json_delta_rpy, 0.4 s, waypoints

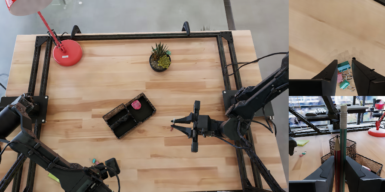R -109 -138 179, 17 98 -13, 98 -17 -2, 11. L -274 156 36, 1 0 -100, -38 93 -1, 16. Camera -223 -24 869, 31 -2 -95, -3 -100 1

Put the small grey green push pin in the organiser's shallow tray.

{"right": {"position": {"x": 0.2, "y": 0.1, "z": 0.0}, "grip": 0.00}, "left": {"position": {"x": 58.8, "y": -33.2, "z": 25.2}, "rotation": {"roll": 1.9, "pitch": -2.9, "yaw": 4.5}, "grip": 0.00}}
